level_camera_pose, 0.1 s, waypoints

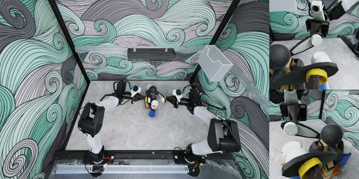R 239 657 486, -92 15 36, 35 -8 93, 0. L 70 651 483, 99 15 -3, -4 2 -100, 0. Camera 869, 0 75 66, 100 0 0
R560664372408515536535492593000 L517663371599515497496502400000

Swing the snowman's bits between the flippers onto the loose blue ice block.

R559669369407516533533498594000 L518669369598517495496498400000
